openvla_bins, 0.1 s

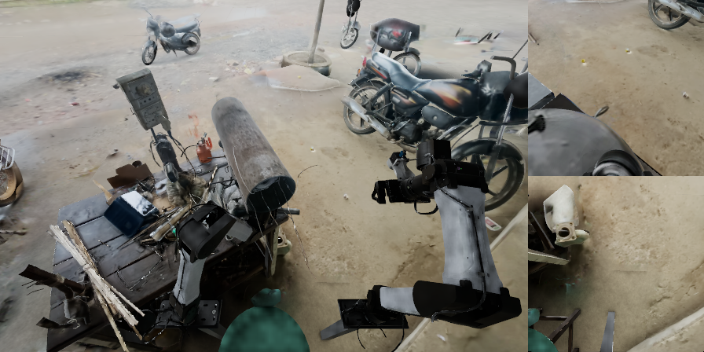R 398 62 668, -1 26 96, 100 -2 2, 95. L 28 108 952, 27 -43 86, 96 21 -19, 29. Camera 850, -2 -66 -75

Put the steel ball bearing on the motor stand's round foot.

128 128 128 128 128 128 255 128 129 130 123 129 130 58
